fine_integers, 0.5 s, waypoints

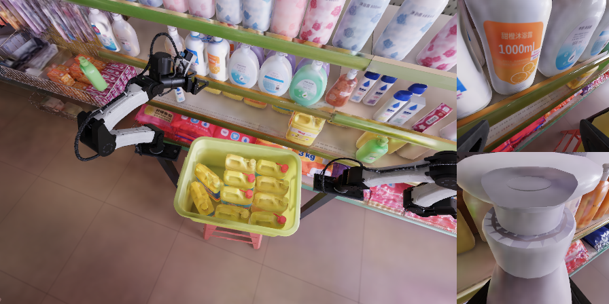R 85 -825 167, 75 -60 -27, -62 -78 3, 63. L 256 257 400, 65 -65 -39, -65 -75 16, 94. Camera -407 -17 1077, 45 10 -89, 22 -98 0
8529,-82529,16703,21027,-7054,15719,6272,25590,25717,40028,21572,-6822,13379,9395

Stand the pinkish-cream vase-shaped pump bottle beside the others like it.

8297,-75194,21382,22270,-8139,16472,2195,23772,17020,38931,18318,-8860,12936,9400
